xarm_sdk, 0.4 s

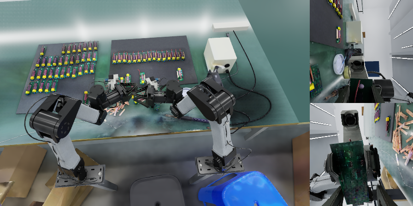R 312 47 142, 12 99 -1, -4 0 -100, 48. L 360 47 149, 48 -87 -6, -2 -8 100, 31. Camera -134 -18 870, 48 -3 -87, -8 -100 -1
right.set_servo_cartesian([311.5, 47.0, 141.5, -90.3, 2.5, -6.8])
right.set_gripper_position(438)
left.set_servo_cartesian([359.9, 47.1, 149.3, 93.2, -3.2, 28.6])
left.set_gripper_position(283)

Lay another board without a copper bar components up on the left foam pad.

right.set_servo_cartesian([313.6, 25.7, 136.0, -96.6, -0.4, -5.6])
right.set_gripper_position(441)
left.set_servo_cartesian([366.5, 117.7, 128.6, 99.4, -4.7, 28.1])
left.set_gripper_position(111)
